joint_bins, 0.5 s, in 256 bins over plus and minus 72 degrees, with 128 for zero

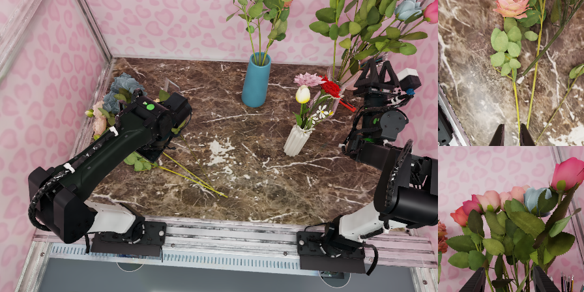R joints -13 92 39 81 -10 20, 427 -372 334, 89 -3 45, 10 -97 -24, 46. L joints -31 78 69 -83 -22 -94, 211 248 176, 18 33 -93, 89 -45 1, 16. Camera -122 28 871, 46 3 -89, 6 -100 0

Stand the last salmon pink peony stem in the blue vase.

128 128 128 128 128 128 129 142 130 110 147 146 133 61
